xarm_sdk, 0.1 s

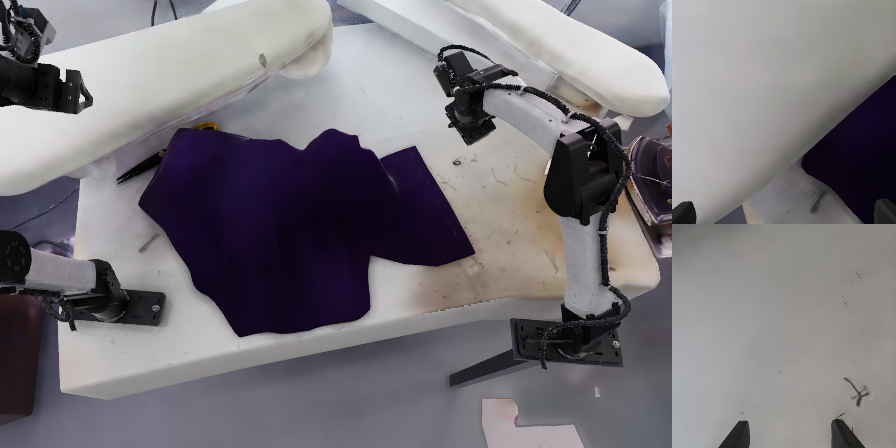R 467 -274 78, 38 -29 -88, -81 -56 -17, 43. L 281 500 320, 48 0 -88, -2 -100 -2, 94. Camera -187 -3 899, 42 2 -91, 8 -100 1
right.set_servo_cartesian([467.4, -274.5, 77.8, -169.0, -26.5, -60.4])
right.set_gripper_position(388)
left.set_servo_cartesian([281.1, 500.3, 319.7, -178.9, -28.4, -1.9])
left.set_gripper_position(850)

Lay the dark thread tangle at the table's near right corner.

right.set_servo_cartesian([437.9, -271.3, 61.5, -176.8, -24.7, -57.3])
right.set_gripper_position(377)
left.set_servo_cartesian([281.1, 500.2, 319.9, -178.9, -28.5, -1.9])
